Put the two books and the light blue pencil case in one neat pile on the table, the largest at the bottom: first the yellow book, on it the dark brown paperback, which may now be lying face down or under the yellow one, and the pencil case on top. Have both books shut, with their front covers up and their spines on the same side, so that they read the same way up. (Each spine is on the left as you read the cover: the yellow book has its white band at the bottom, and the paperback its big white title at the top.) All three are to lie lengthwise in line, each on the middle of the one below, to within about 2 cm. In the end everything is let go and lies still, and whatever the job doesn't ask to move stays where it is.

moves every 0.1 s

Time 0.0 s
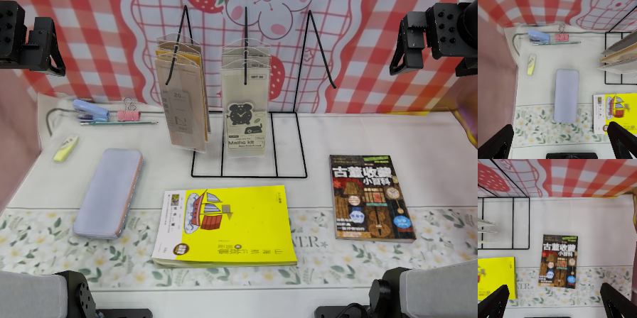C551 R567567338499589545600502499095 L429565334498589546600501502095

R502512506498496499500 L512507495502500499500
R503524511495491498500 L525513490504499498500
R504534517493487497500 L535518485505499497500
R503524516496489498500 L524507490506498497500
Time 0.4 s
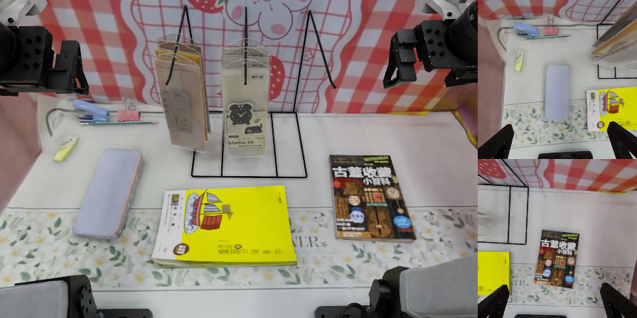C551 R568573339498592539600500505095 L436570330501589546600500499095

R503521517498488498490 L521506494508495497500
R502519517499487498490 L523510496508494496500
R501525519497484499494 L533517492508496495500
R499521515497488500500 L522508495508495496500
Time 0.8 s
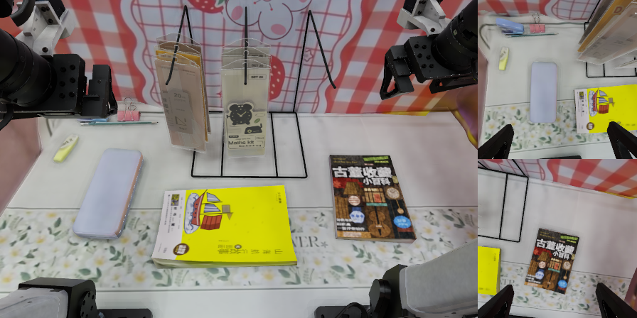C551 R569582344496594533598498517085 L447575325505586550600496498095

R499520514498487500483 L520506498509494495488
R498520513498486500483 L523508498509493495488
R498524515497484500492 L532515494508495494493
R498520513497487500500 L522508497507495495500
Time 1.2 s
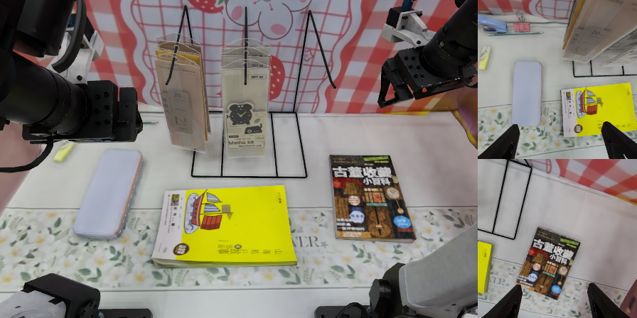C551 R570589347494596527596498529068 L457580321509583555600492496083

R498521512497487500483 L519507499507492494488
R498520512497485500483 L522508499507492494489
R498525513496484500491 L532514494507495493494
R497520510497487500500 L520508498506494494500
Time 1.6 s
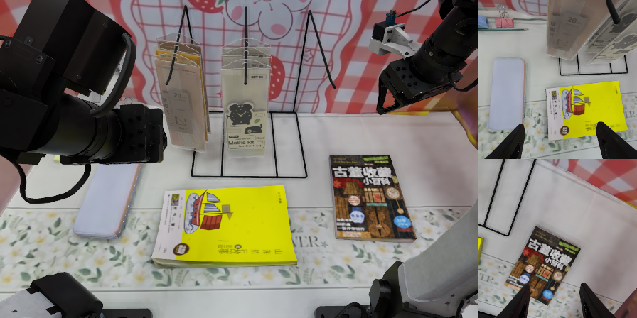C551 R571596350492597522591498541052 L467585318513581558599488495072

R497519510497487500484 L519507500506492493488
R497519509497486500484 L523508500506492492489
R497524511495484499492 L533514495505496492494
R497519509496487500500 L522509498504495493500
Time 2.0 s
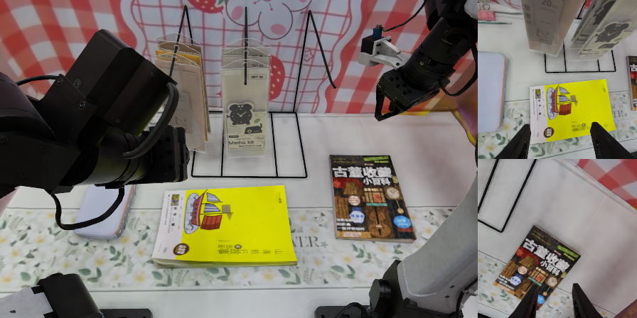C551 R571602352491598516586500551037 L476589315518578560598482494061

R496518510497486499483 L521508500504493492488
R497517511497485498483 L525509500503494491488
R497521512496483498491 L534515495502497491494
R498515510497487498500 L524511498501496493500
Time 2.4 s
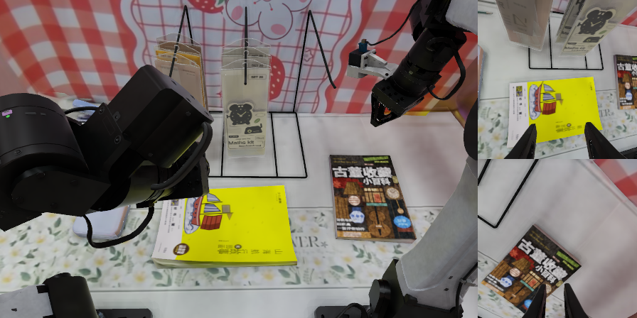C551 R571609355490599509579502562020 L485594312523577560597475494049

R498515510497486498487 L525510499501496492489
R498514511497485497487 L529511499500496491489
R498520513496483497495 L536515495499498489494
R498516509496487498500 L526511497499498492500
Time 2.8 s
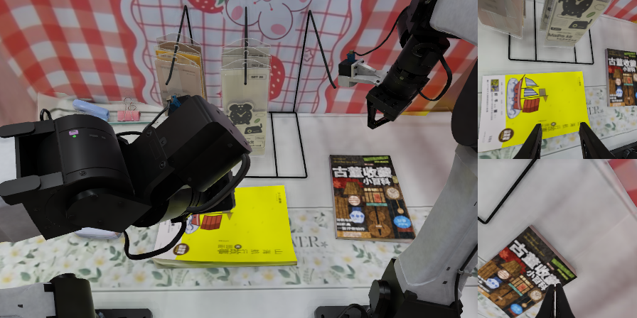C551 R571615358491600504570503571004 L494599310528577557595469495039

R499518507496487498496 L527511498498498491488
R499518509496486497500 L531510496497499489488
R499522511495484497500 L540517492495501488493
R498518508496487498500 L530514493495501491500
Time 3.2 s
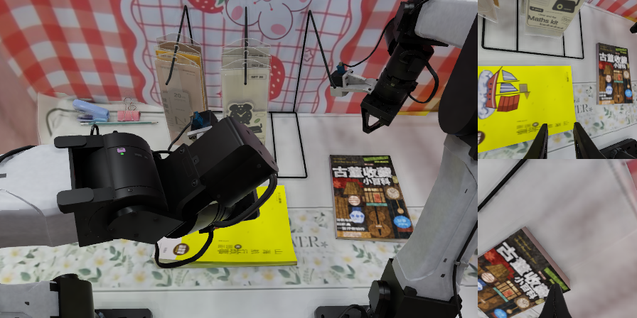C551 R571622360494600499561504579000 L503604309534577555592462496027

R499520507495487498500 L531512494494500489488
R499522507495486498500 L535512494493501488489
R498529509493484498500 L542518491491502487494
R498523505494487499500 L531515492493502490500
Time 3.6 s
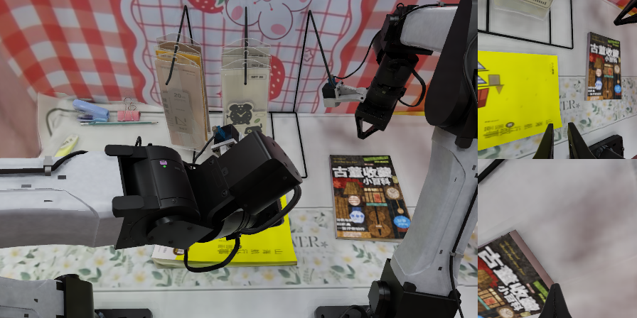C551 R571630362496600494551508585000 L513609307541577549589454499016

R498512502496491499500 L532513492492502489491
R498501501499495499500 L536512492492502487491
R498497501500497500500 L544517490490503487500
R497497501 L533513492492502490500
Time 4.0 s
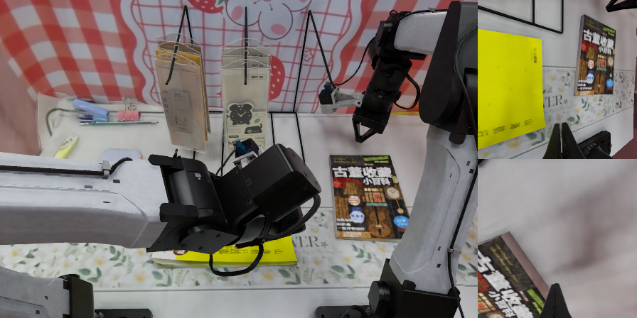C551 R572632363497600492548508587000 L521614305548577543585447501004

R497497500 L534511492491502489496
R497497499 L538510493490502487500
R497497499 L544516492489503486500
R497497499 L535509493491503489500
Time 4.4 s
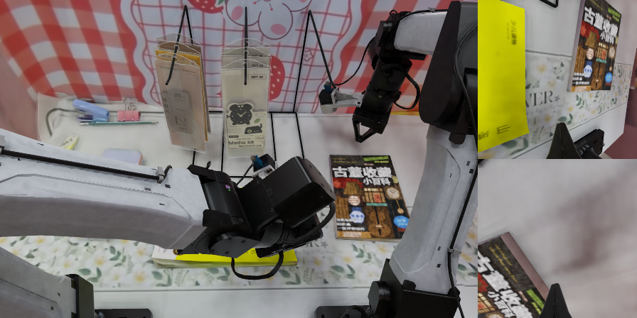C551 R572632363497600492548508588000 L531622303554577533580441506000

R497497499 L538505495492503487500
R497497499 L543503496492502486500
R497497499 L548507496491502486500
R497497499 L539504497492502488500
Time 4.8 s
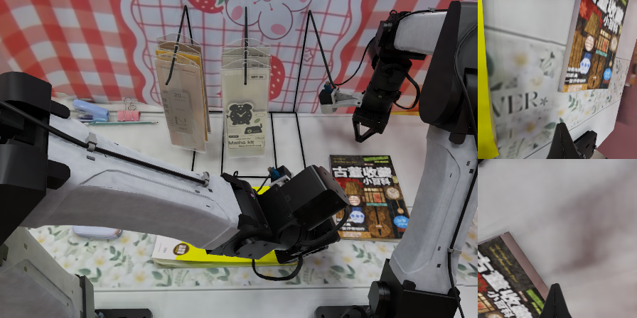C551 R572632363497600493547508588000 L541628302561575525576435511000

R497497499 L535500497494502489500
R497498498 L532497498495502490500
R498499497 L530500500496501491500
R499500498 L526502499496501493500
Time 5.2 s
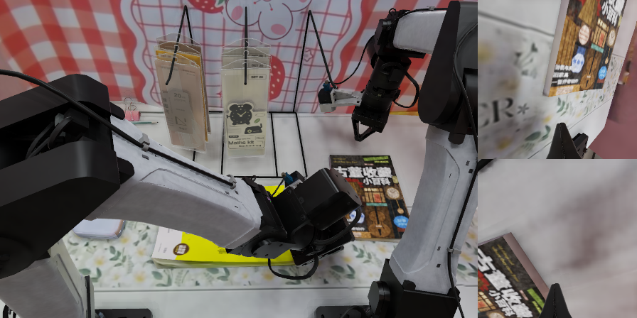C551 R571631363497600492546508588000 L548630302566572521571431514000

L522501499497501494500
L520499499497502495500
L518498499498502495500
L516499499498501495500
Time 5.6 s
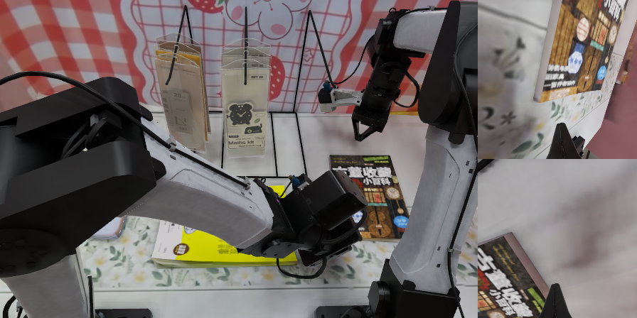C551 R571631363497600492546508588000 L551632302568571519570430515000

L515500499498501496500
L515501500498501496500
L514499500499501496500
L511497500499501497500
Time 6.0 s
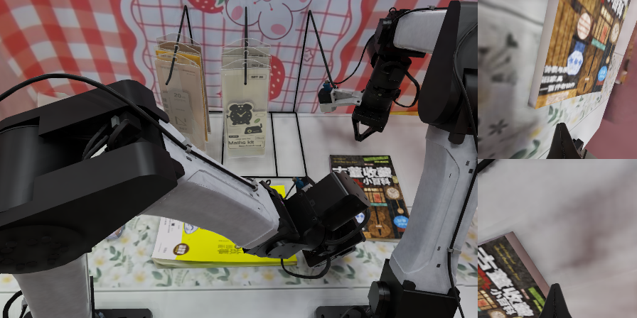C551 R571631363497600492546509588000 L554633302569570518568429516000

L508496500
L508496499
L506497499
L506498499
L506498499
L506498499
L506498499
L506498499
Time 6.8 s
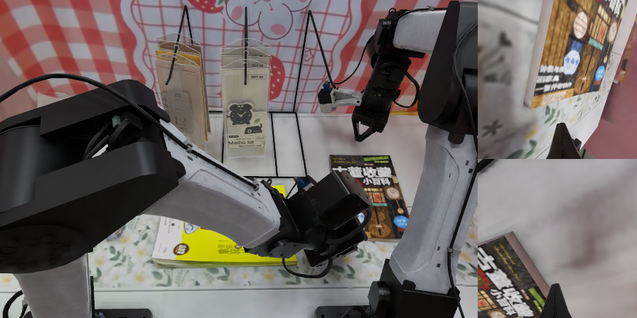C551 R571631363497600492546509588000 L555632302570570517568428517000

L505498499
L503499499
L502500499
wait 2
R499509497 L502504498
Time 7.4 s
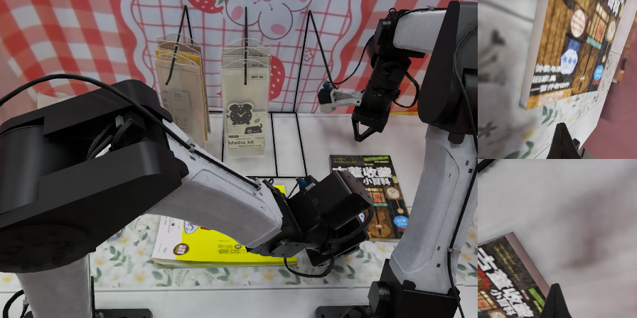C551 R571631363497600492546509588000 L556632301570569517567428517000

R499518494 L502509497
R499523490 L501514500
R499523489 L500517503
R500515491 L499514509
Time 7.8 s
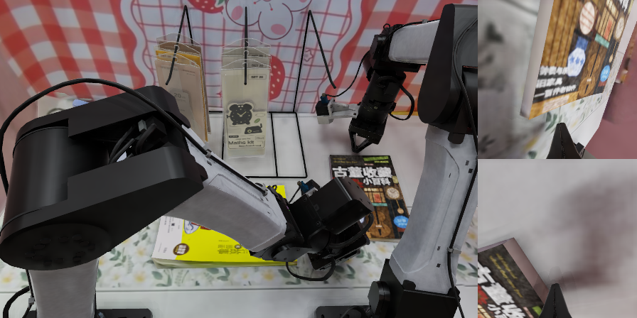C551 R570638359496599489546512588000 L557636301571569516567428516000

R500508491 L498511513
R500502490503500499500 L497506515
R500500487 L498502518
R505500486500502500500 L496499516502497499500
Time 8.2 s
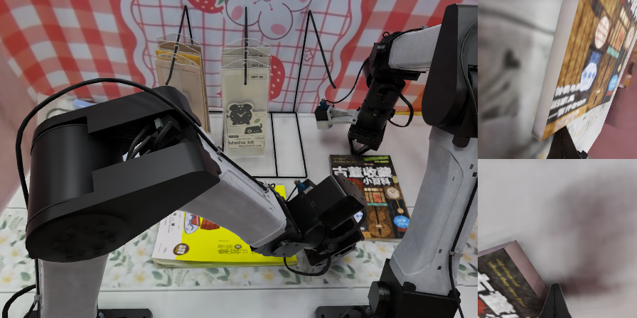C551 R570639358497600492546509588000 L556638304570569516567428518000

R510500487498505501500 L495498513502495499500
R519500486495510502500 L489499516502489500500
R528500484493514503500 L484499520502483500500
R535500479490518503500 L479500526503479500500
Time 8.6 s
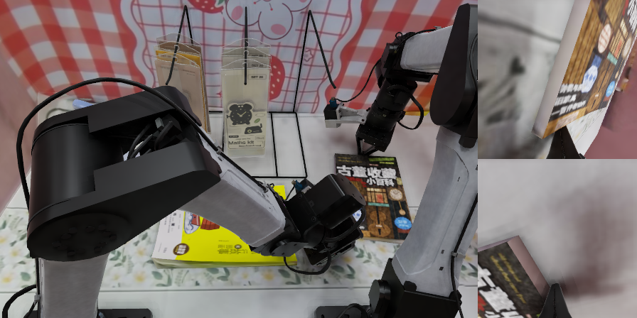C551 R575639357494599492553510584000 L556639305570569519565427522000

R534501476488519505500 L476499529503478501500
R530501471487520507500 L476498531503479501500
R527500467486520508500 L476498532503481502500
R524500462486520510500 L478498534503485502500
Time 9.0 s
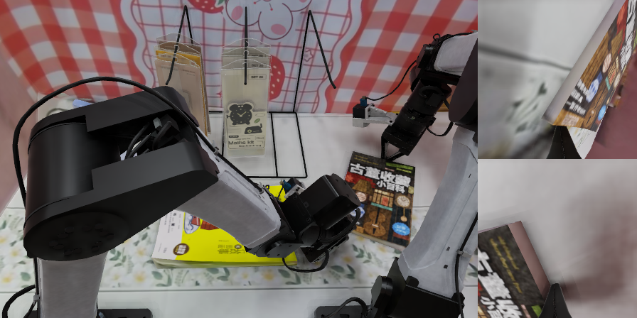C551 R587639352486598488568519571000 L553639310567568529561427531000

R521500459485520511500 L479498535503488502500
R517500456485520513500 L482498534503493502500
R513500454485520514500 L486498531503497502500
R509500455486518514500 L492497526503501502500
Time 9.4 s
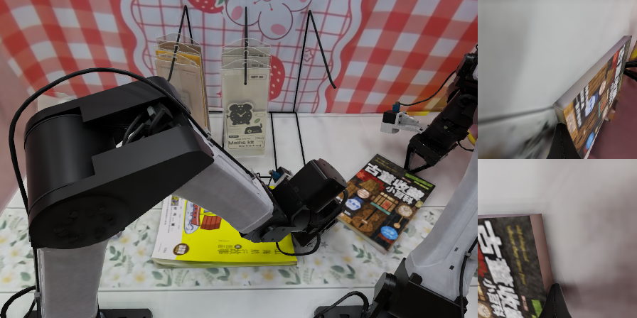C551 R596639343474595484578531555000 L549639319565568534559427534000

R506500456487516513500 L497498521502504502500
R502501464489512511500 L498498514502505502500
R498501471490509510500 L495500508501505501500
R494501479492506508500 L486496496501504501500
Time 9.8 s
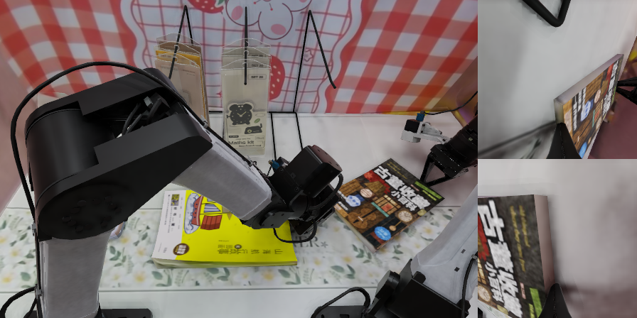C551 R601639336465592484582539543000 L549638323566568532560427532000

R494501485493503506500 L479492488501503501500
R493501487493502505500 L481490478
R494501488494502504500 L490487476
R494501489494502504500 L497489478
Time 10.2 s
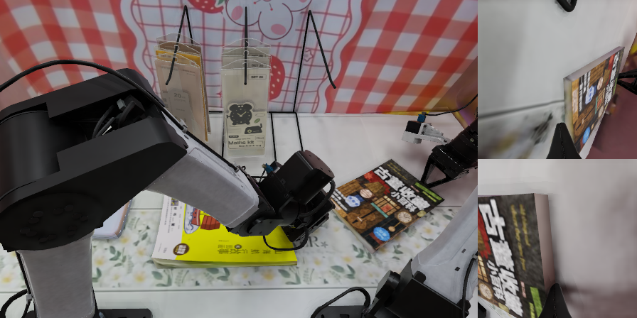C551 R601639335463591483581541542000 L546636317567568530561427530000

R494501489495502504500 L496494480
R493501489495501504500 L493495486502497500500
R493501489495501504500 L492495491502497500500
R493501489495501504500 L493493493502497500500
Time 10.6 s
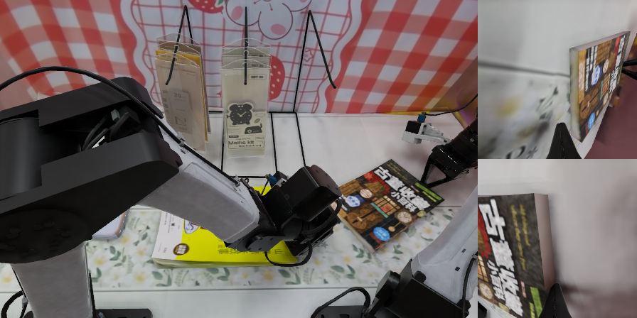C551 R601639335463591483581541542000 L546636311567569529562427529000

R493501489495501504500 L494492495502497499500
R493501489495501504500 L494492497502497499500
R493501489495501504500 L494493496502497499500
R494501490495501503500 L494493495502497500500
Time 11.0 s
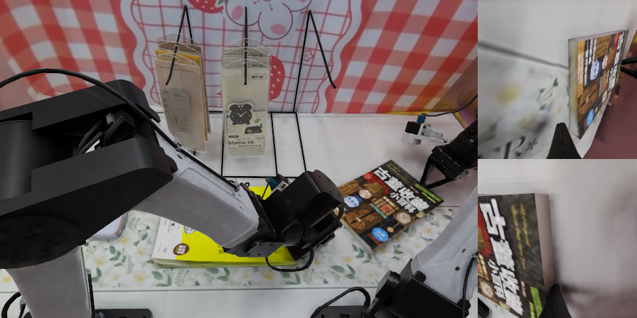C551 R600639334461590481581543541000 L546635309567568530562427530000

R495501492496501502500 L495493495502498500500
R497501494497501501500 L494493498
R497501495 L493495501
R498501496 L492496502502497500500
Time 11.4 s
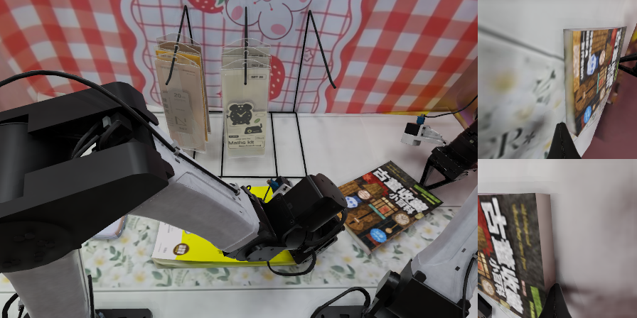C551 R600639334461590480580544540000 L547635308567568530561427529000

R498501496 L492496502
R498501496 L492496502
R498501496 L493495501
R498501496 L494495501
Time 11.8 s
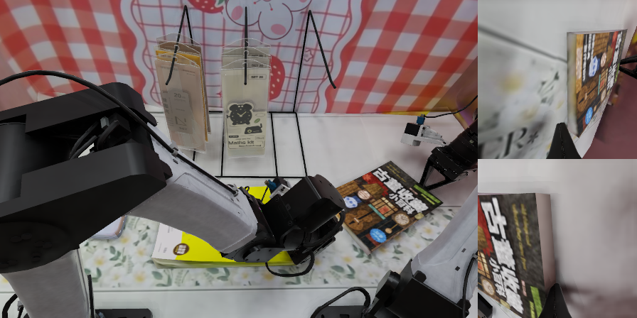C551 R599639334460589480580545540000 L546635308567568531561427530000

R498501496 L496495501
R499501497 L497496501
L497497501
L497497501
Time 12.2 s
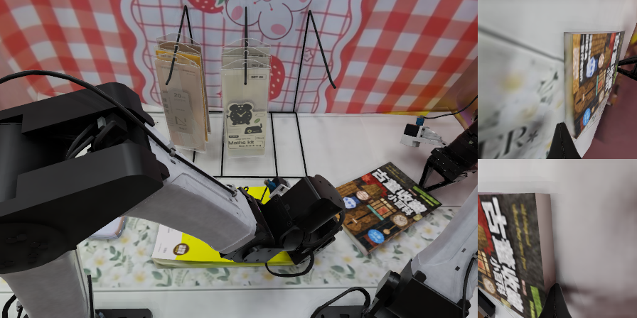C551 R599639333459589479580546539000 L546635308567568531561426530000

L497497501
L497497501
L497497501
L497497501
L498497501
hold
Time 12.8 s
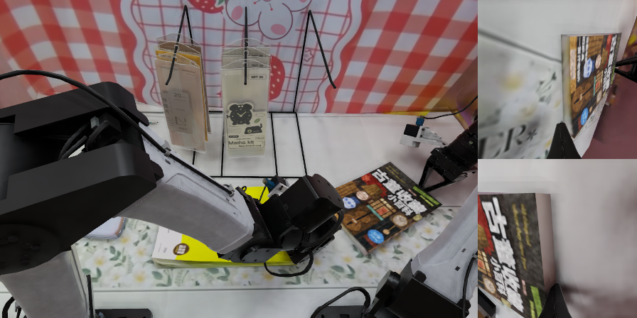C551 R599639333459589479580546539000 L545634308567567532560426529000

hold
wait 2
L503506501500498501500
L507511503500497501500
L510517504499495500500
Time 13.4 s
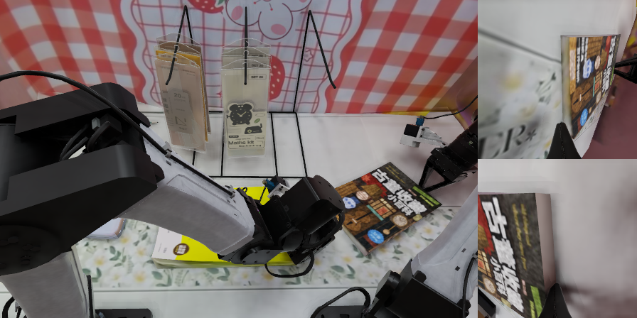C551 R599639333459589479580546539000 L546634308566567534560426530000

L513522505499494500500
L516517508499495500500
L519508510500497500500
L521502512
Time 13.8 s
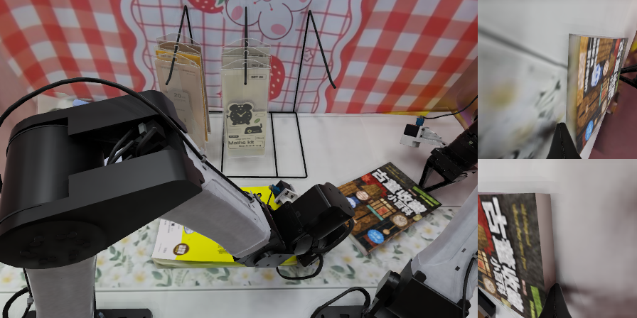C551 R599639333459589479580546539000 L550637310565566536558425532000

L519505512
L515510511499499502514
L512513510499499504506
L508509507502499498518
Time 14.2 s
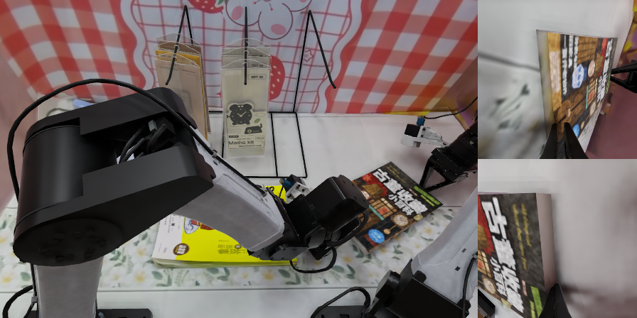C551 R599639333460589479580545538000 L555635312566565537557424532009

L504507504504500493514
L502504503507500489528
L499503502508500488519
L503494504509500487520
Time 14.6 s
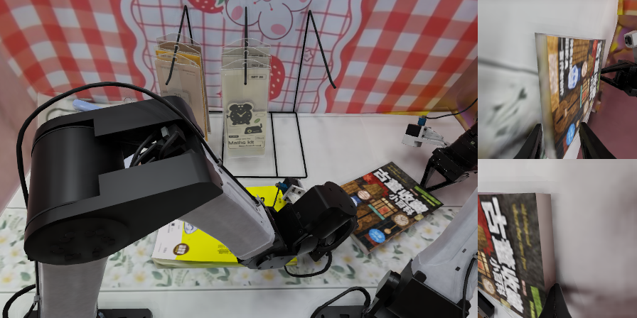C551 R600639333460589480581545538000 L554634312573555541548417528041

L507486506509500487511
L512477508509500487505
L515473509509501488500
L517472510509501489500
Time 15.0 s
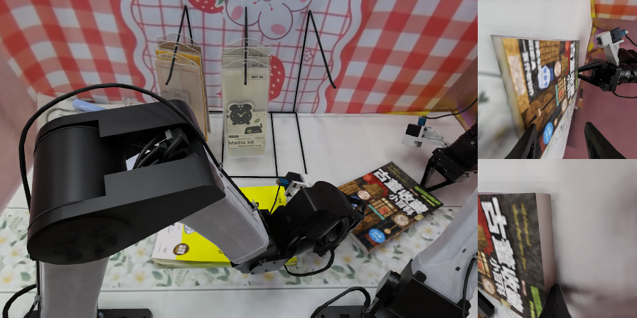C551 R600639333460589480581545538000 L557628314579542545536409522049

L519470511509501489500
L522467514509500488500
L525466515509500487500
L526470516509500488500
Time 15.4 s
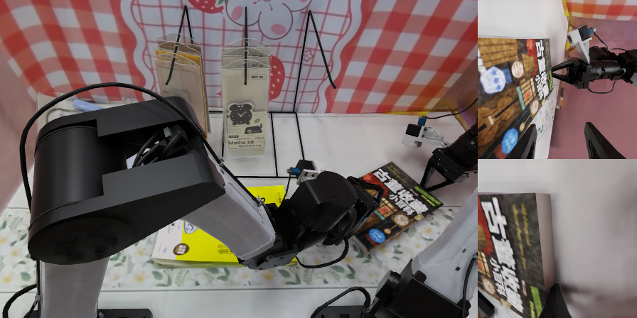C551 R600639333460589480581545538000 L562618316583531547526405516049

L526475517509500489500
L526479518508500490500
L526479519508500490500
L526479521506500493500
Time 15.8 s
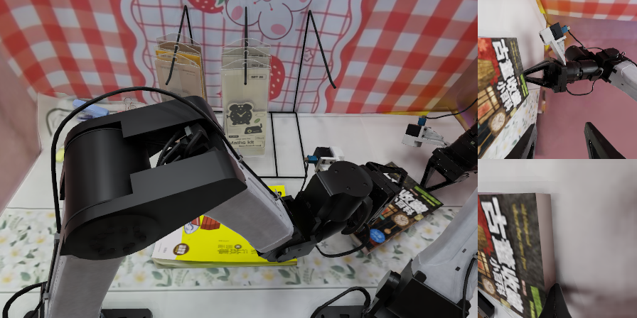C551 R600639333460589480581545538000 L571609320586516549513401509049

L527480521504500496500
L523482518502501499514
L520489515501501502514
L515497512500501505526
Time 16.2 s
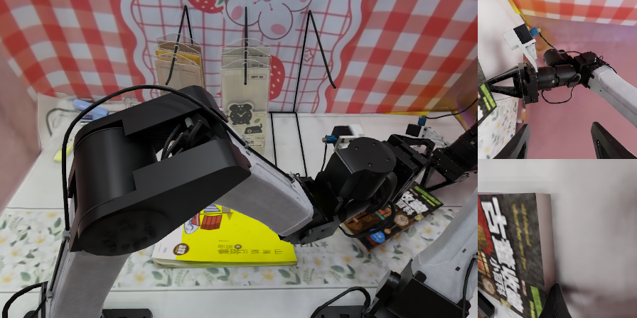C551 R600639333460589480581545538000 L578599325586509550506400506067

L514499511500501506519
L512500510499501508521
L510500509497502510512
L506508507493502515500
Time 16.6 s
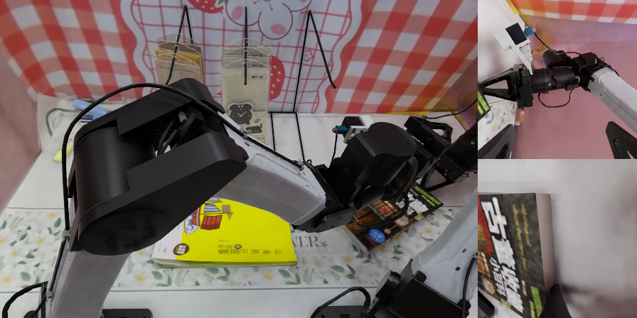C551 R600639333460589480581545538000 L581597327585515550512401508092

L501512504490502520500
L497513501488502523491
L495512500486502524491
L492518498485501525477
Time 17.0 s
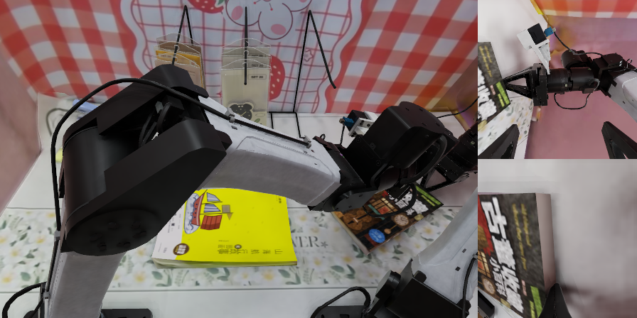C551 R600639333460589480581545538000 L582599327581536547531407517080

L489529497484501526481
L486537496484501526471
L485542495484501526481
L485541496487501520464
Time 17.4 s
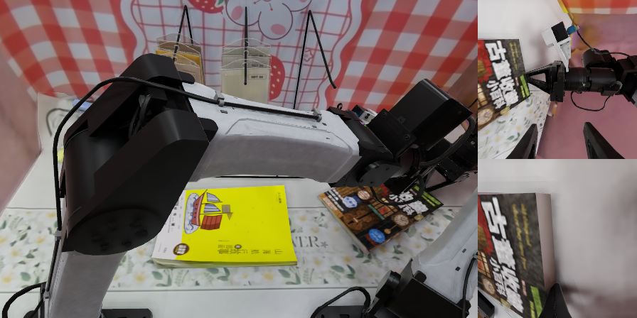C551 R600639333460589480581545538000 L580601325572556541549417527041

L485543496490500515473
L485539495493500511465
L486531495495500508479
L485511491496500506494
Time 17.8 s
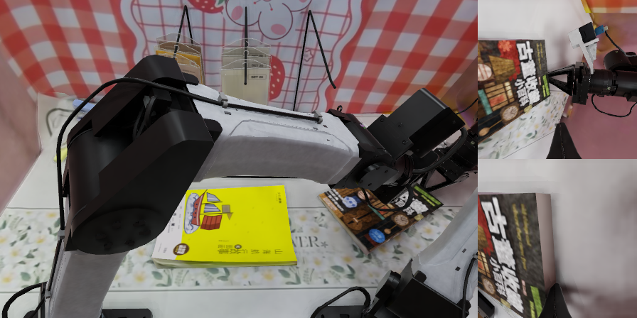C551 R600639333460589480581545538000 L576609324566564539556423531000

L485489488497501503500
L484470485
L483457483
L488470485
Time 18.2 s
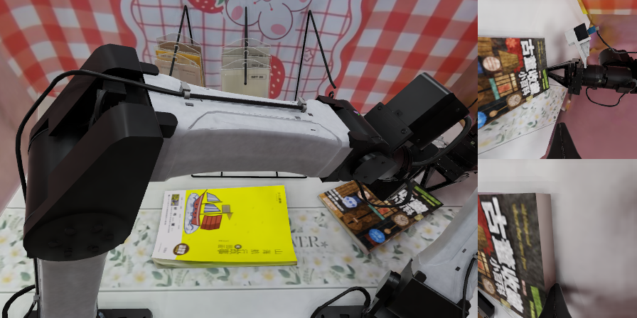C551 R600639333460589480581545538000 L572600320567564538556423531000

L492489490
L495506496498499504500
L496511499498499505500
L498508500499499503500
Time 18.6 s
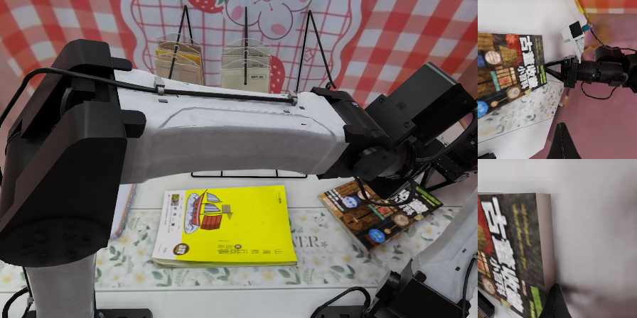C551 R600639333460589480581545538000 L570597319567564538556423532000

L499507500499500503500
L500506500
L500506499
L500506499
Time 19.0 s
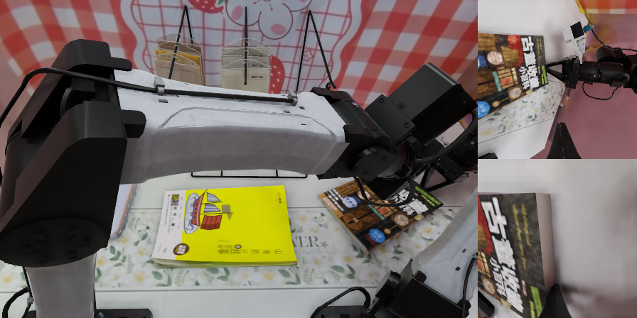C551 R600639333460589480581545538000 L570597319566565538556424532000

L500506500
L500506500
L500505500
L500506499
L500506500
L500506500
L500506500
L490515495
L480525490
L473530487500500500500
L473523486501500497500
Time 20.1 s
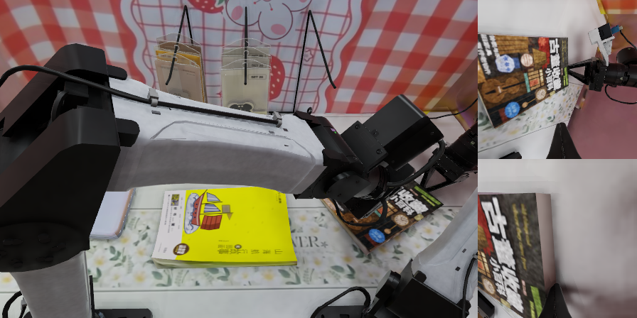C551 R600639333460589480581545538000 L561609315562570536561428534000

L478514488503500493500
L481509490503500492500
L482510490503500492500
L481513490503500493500
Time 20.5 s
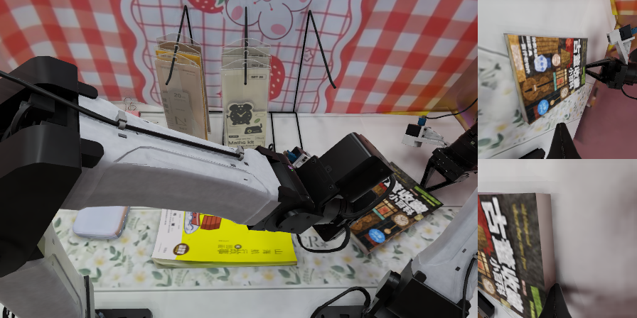C551 R600639333460589480581545538000 L552617310563568536560427533000

L481514490503500493500
L485519492502500494500
L491520494502500494500
L496519496502500494500
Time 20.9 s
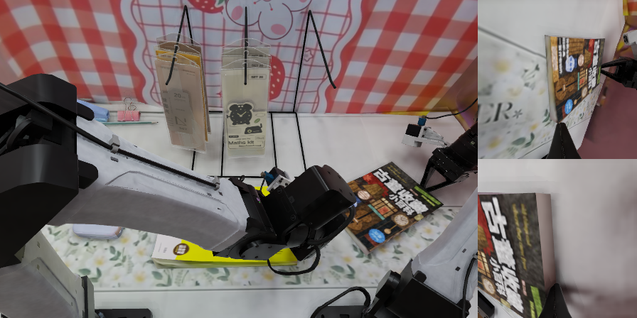C551 R600639333460589480581545538000 L544625307565567537559426532000

L503518499502500495500
L507518502501499496500
L508518503
L505515502
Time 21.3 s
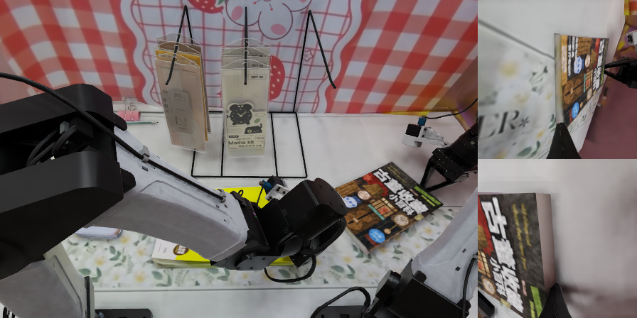C551 R600639333460589480581545538000 L545630307567564538556423531000

L505514502
L505513502
L504515502
L504515502
